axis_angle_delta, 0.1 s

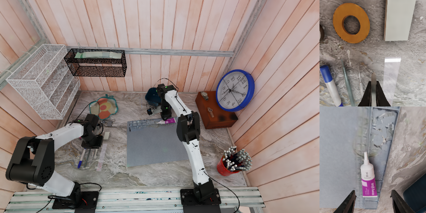R 464 -137 71, 3 2 -100, 98 22 3, 56. L 263 268 32, 5 -1 -100, -2 -100 1, 7. Camera -105 -59 853, 64 -5 -77, -3 -100 4

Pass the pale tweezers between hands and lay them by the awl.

right position: -0.9 -0.4 -0.6; rotation: -0.57 0.80 0.20 3.3; gripper: 5.6
left position: -1.5 0.3 -1.7; rotation: 0.24 0.97 0.07 4.2; gripper: 0.0
